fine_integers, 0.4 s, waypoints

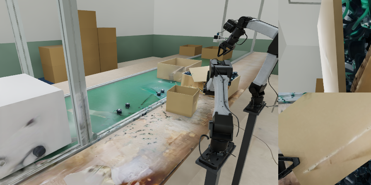R 278 -353 316, 47 2 -88, 2 -100 -1, 95. L 285 -279 151, 31 -95 4, -3 -5 -100, 37. Camera -184 967 513, 65 -67 -36, -72 -69 0
27840,-35340,31551,-30366,-202,-7498,9456,28520,-27892,15141,-3635,20185,-21178,3734

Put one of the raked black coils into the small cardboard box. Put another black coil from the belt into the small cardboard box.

27831,-35333,31550,-30364,-201,-7495,9460,28542,-27944,15385,-3602,20096,-21245,3760
